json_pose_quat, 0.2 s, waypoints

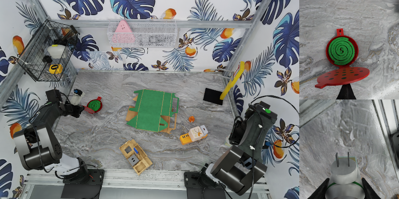R 166 -433 158, 1 -1 -100, -87 50 -1, 48. L 349 373 109, 55 -26 -79, -40 -92 2, 0. Camera -116 -43 903, 56 3 -83, 3 -100 -1
{"right": {"position": [0.166, -0.433, 0.158], "rotation": [0.003, -0.502, 0.865, -0.006], "gripper": 0.048}, "left": {"position": [0.349, 0.373, 0.109], "rotation": [0.076, 0.927, -0.189, 0.314], "gripper": 0.000}}

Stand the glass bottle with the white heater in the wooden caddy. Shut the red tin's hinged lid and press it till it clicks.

{"right": {"position": [0.182, -0.368, 0.185], "rotation": [-0.001, -0.670, 0.742, 0.004], "gripper": 0.038}, "left": {"position": [0.379, 0.372, 0.109], "rotation": [0.045, 0.959, -0.170, 0.221]}}
